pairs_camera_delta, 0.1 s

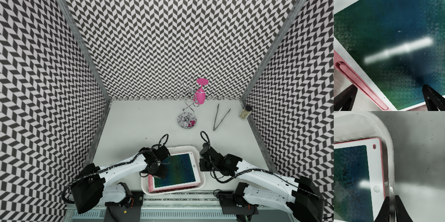R 201 310 821, -25 32 91, 97 7 24, 8. L -62 356 805, 8 65 76, 96 17 -24, 92. Camera 910, -1 -63 -78

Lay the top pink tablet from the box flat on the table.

R: position x=+14 y=+4 z=+8 rotation rx=-0.5 ry=+4.4 rz=+1.6 grip=-8 | L: position x=+18 y=-32 z=-9 rotation rx=+12.0 ry=+0.4 rz=-6.7
